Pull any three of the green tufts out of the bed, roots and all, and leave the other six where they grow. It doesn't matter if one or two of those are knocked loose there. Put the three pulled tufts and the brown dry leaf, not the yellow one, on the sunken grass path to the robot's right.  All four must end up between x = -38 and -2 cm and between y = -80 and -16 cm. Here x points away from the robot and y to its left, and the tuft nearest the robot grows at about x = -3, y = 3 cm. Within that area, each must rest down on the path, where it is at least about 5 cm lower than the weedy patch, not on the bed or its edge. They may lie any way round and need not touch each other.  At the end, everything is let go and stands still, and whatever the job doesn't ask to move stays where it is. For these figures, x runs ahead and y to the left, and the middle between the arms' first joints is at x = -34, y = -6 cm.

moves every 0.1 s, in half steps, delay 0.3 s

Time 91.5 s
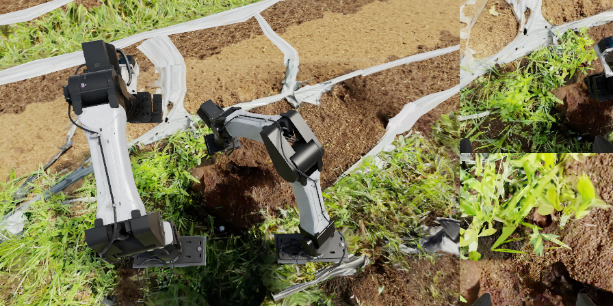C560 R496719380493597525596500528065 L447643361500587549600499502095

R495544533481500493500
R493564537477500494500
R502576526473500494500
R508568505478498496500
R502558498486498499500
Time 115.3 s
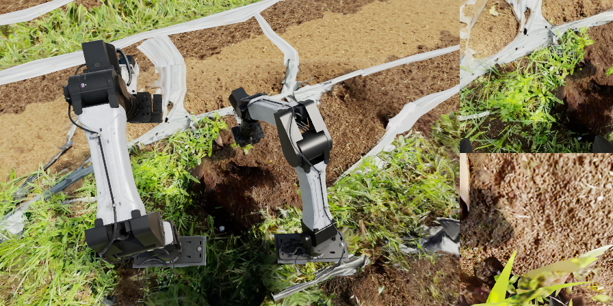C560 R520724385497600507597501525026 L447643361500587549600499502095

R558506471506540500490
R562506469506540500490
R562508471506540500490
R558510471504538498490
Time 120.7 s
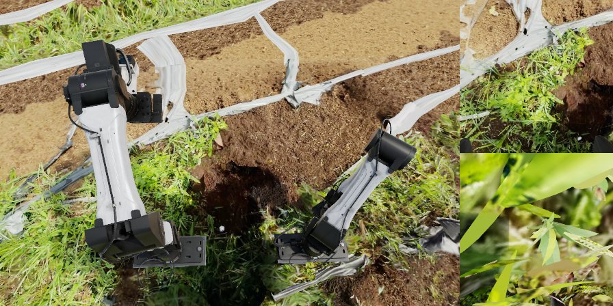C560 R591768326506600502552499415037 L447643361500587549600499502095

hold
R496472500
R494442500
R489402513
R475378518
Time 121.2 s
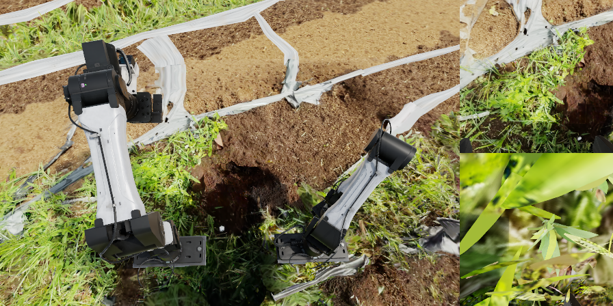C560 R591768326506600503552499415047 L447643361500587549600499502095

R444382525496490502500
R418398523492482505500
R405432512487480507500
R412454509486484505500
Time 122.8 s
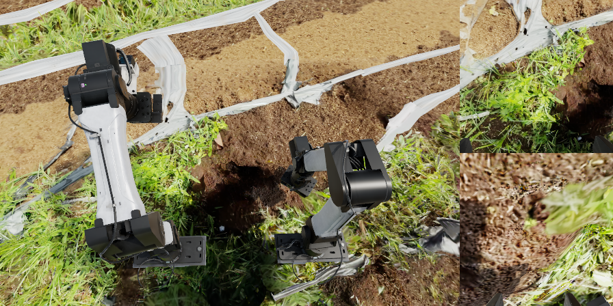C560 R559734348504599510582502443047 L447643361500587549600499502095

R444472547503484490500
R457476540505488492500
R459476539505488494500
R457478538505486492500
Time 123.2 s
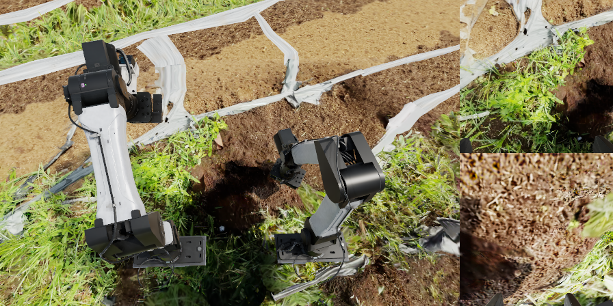C560 R550732354505599511588501452047 L447643361500587549600499502095

R440474549507480491500
R455476542507484493500
R457476540507484493500
R455478540507480493500
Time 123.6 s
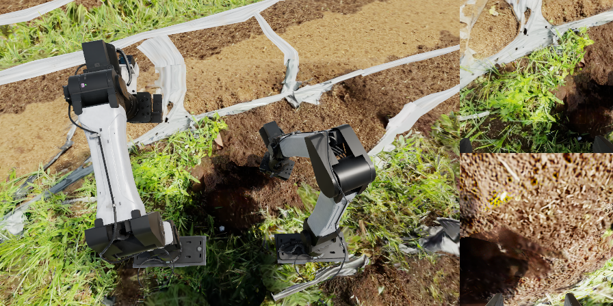C560 R542729360505599513592501461047 L447643361500587549600499502095

R438476551509474493500
R451478540510480495500
R451478542510480495500
R451478542509478493500
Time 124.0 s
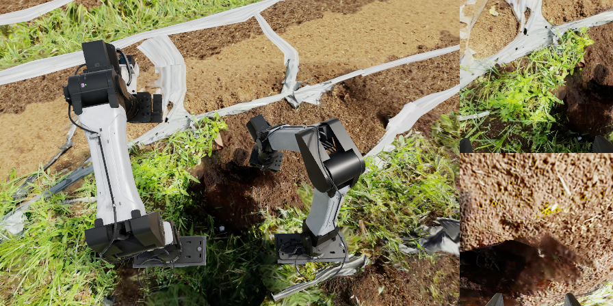C560 R533727366503599516595502470047 L447643361500587549600499502095

R434476551509472493500
R449478540509478493500
R451478538509478493500
R449480538509478493500
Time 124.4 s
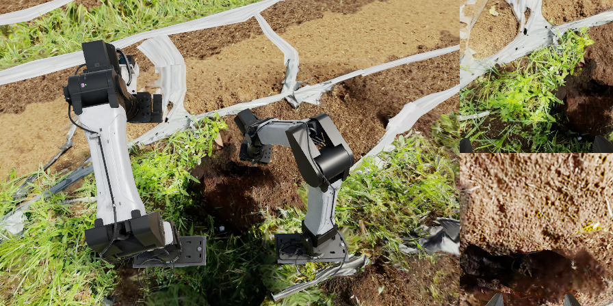C560 R523725372501598519598503481047 L447643361500587549600499502095

R434478549509472493500
R449480540510478495500
R451480538510478495500
R455482534507480493500
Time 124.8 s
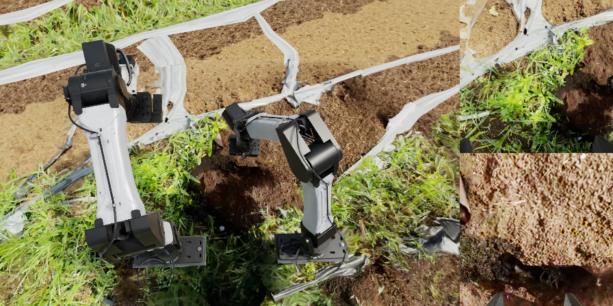C560 R514723378499597522600503493047 L447643361500587549600499502095

R447482538507480493500
R451482534510480495500
R466482525508484495500
R476484520508486495500
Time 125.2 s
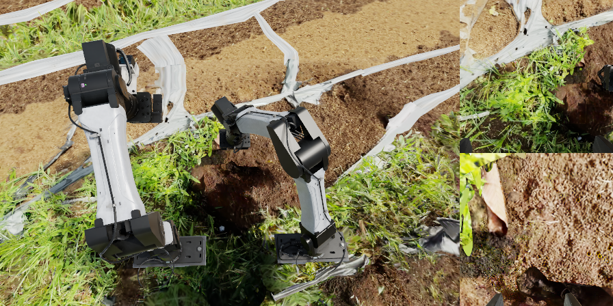C560 R505722384496597525600502505047 L447643361500587549600499502095

R478484522506490496500
R478486520506490496500
R477486518506492496500
R479488514506492496500
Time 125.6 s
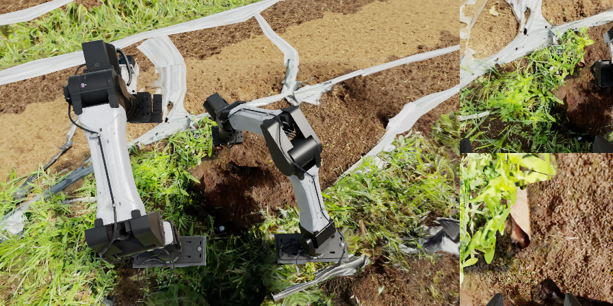C560 R500721388495596526599502513047 L447643361500587549600499502095

R479488514506492498500
R479488516506492498500
R483488513506494498500
R487488511506496498500
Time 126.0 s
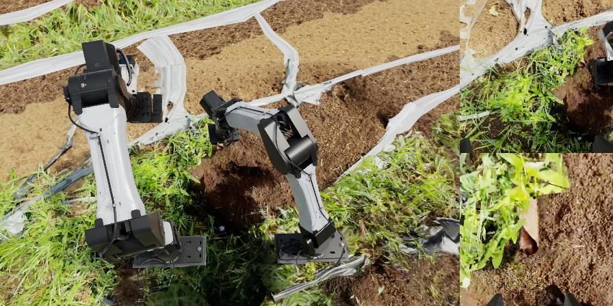C560 R497720389494596526599501516047 L447643361500587549600499502095

R491488507506498498500
R493488507506498498500
R493488509506500498500
R493488509506500498500
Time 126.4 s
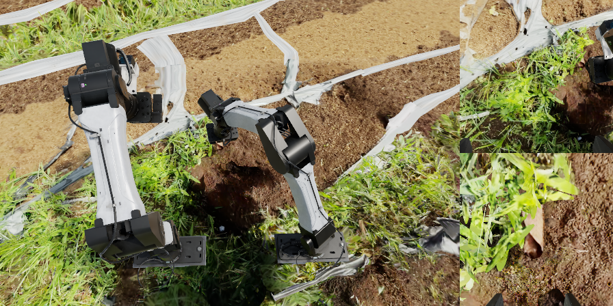C560 R496720390494596527598501519047 L447643361500587549600499502095

R495490508
R498494506
hold
hold
hold
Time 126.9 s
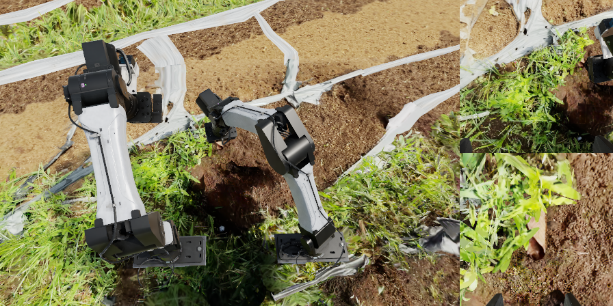C560 R494719391494596528598500520047 L447643361500587549600499502095

hold
hold
R497524510490500503500
R494546523478500504500
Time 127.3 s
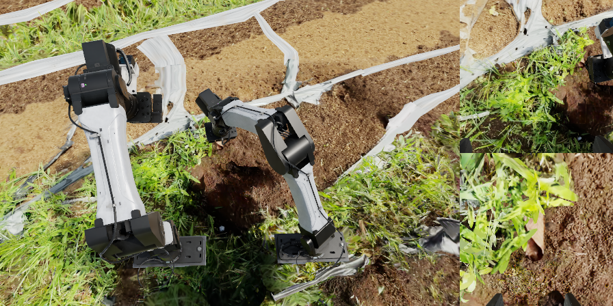C560 R495719391495596529598499519047 L447643361500587549600499502095

R492570529466500505500
R500580524460500505500
R505566508462500505500
R503554492472498506500
R499542484482496505500
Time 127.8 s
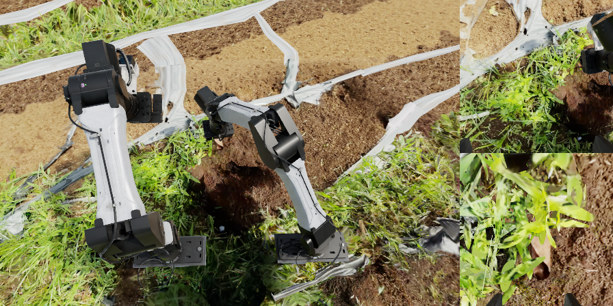C560 R492726397495597522598501519047 L447643361500587549600499502095

R495538486488496505500
R493534491490496505500
R492532495495498506500
R492526497496498506500
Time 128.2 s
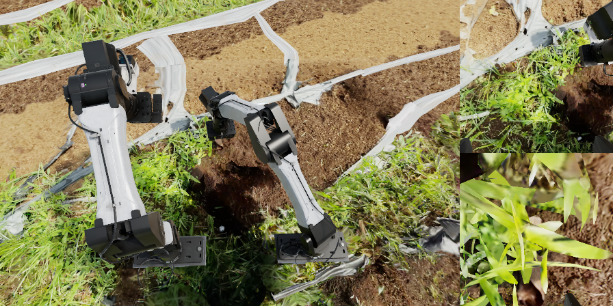C560 R494735399495599511599503517047 L447643361500587549600499502095

R492520501498498506500
R494524496496498506500
R496528494496498504500
R496528494496498504500
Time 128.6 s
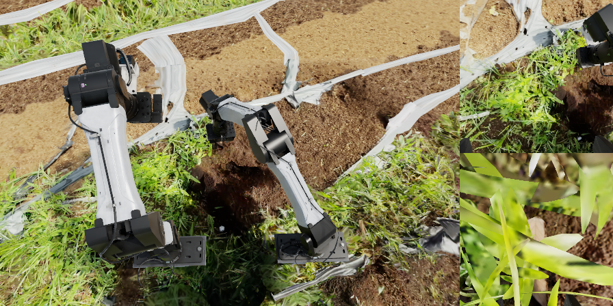C560 R494739399495599509598503517047 L447643361500587549600499502095

R496522494496498504500
R498516494496498504500
R497512492496498504500
R497512492496498504500
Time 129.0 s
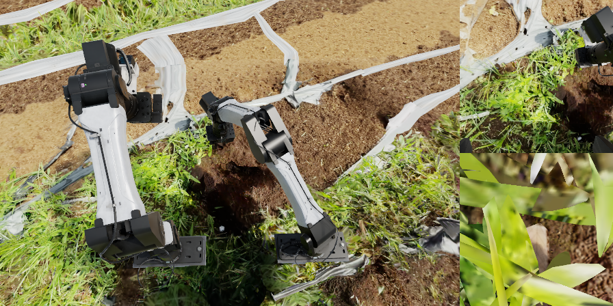C560 R494742399495599510598504518047 L447643361500587549600499502095

R497512492496498504500
R497512492496498504500
R499512492494500504500
R501510490
R503510490
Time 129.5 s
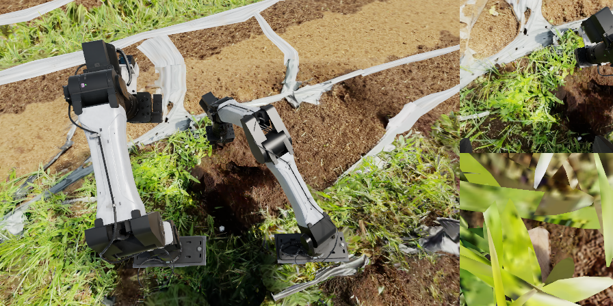C560 R493742399494599510598504518047 L447643361500587549600499502095

R501510488
R501510488
R501510488
R501510488
R501510488
R501510488496500500460
R499510488496500500460
R499508490496500500472
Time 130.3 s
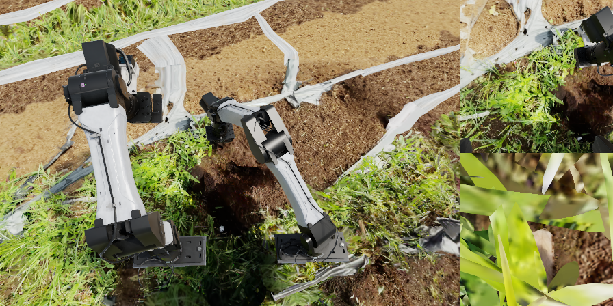C560 R493742399493599510598505518047 L447643361500587549600499502095

R501508492496500498474
R501508490496500498474
R501508492496500498474
R501490492
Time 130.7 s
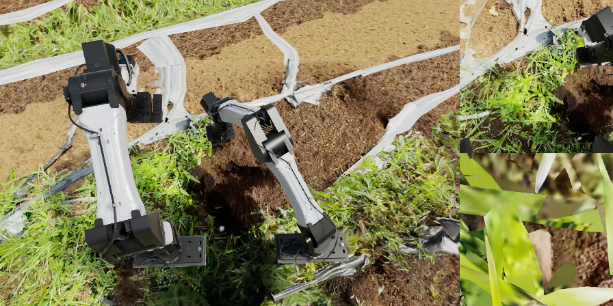C560 R493743399492599510598506518027 L447643361500587549600499502095

R501470492
R503452492
R505432492
R517408489
R529384490
R534372497506500502490
R531366508512500505490
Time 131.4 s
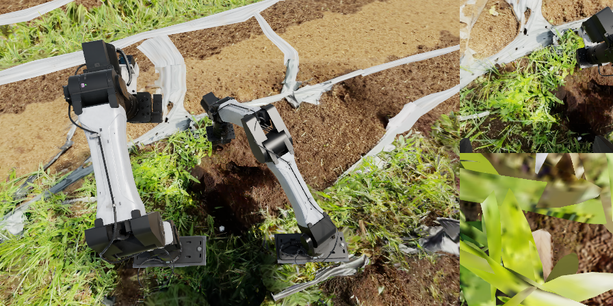C560 R494742397493600506598506518027 L447643361500587549600499502095

R522390518514500505490
R514416521514500503490
R506438520512500503490
R503446518512500501490
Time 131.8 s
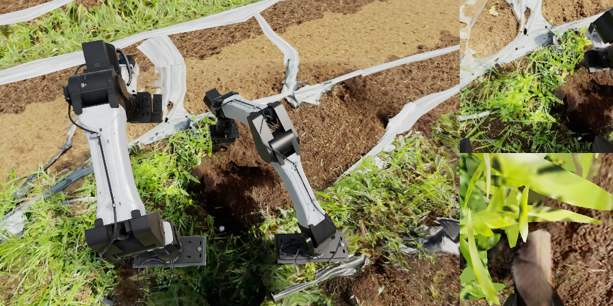C560 R498733393493600502598506518027 L447643361500587549600499502095

R502444520512500503490
R500442522514500503490
R500446522514500503490
R500454520512500503490
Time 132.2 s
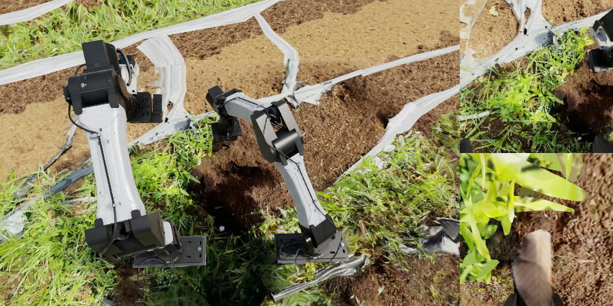C560 R499731393493600502598506518027 L447643361500587549600499502095

R501474514508500501490
R505496508
R504506506
R502508504
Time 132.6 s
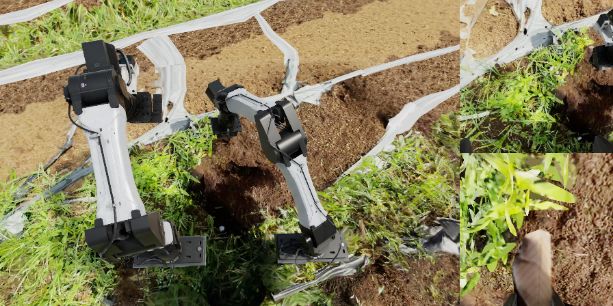C560 R498724394491599506598508519027 L447643361500587549600499502095

R500506502
R500506502
R498506500
R498506500
